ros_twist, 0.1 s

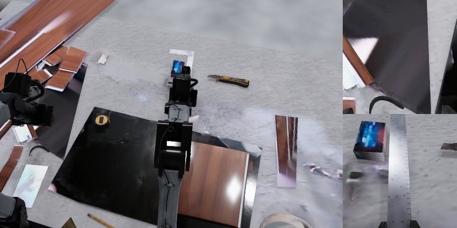R 656 -108 58, 83 11 -55, 14 -99 1, 23. L 327 312 138, 44 13 -89, 25 -97 -1, 82. Camera -194 -309 1035, 59 18 -79, 29 -96 0

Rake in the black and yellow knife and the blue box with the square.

right_twist: {linear: {x: 0.026, y: 0.004, z: -0.020}, angular: {x: 0.00, y: 0.02, z: -0.03}}
right_gripper: {position: 0.000}
left_twist: {linear: {x: 0.000, y: 0.000, z: 0.000}, angular: {x: 0.00, y: 0.00, z: 0.00}}
left_gripper: {position: 0.082}
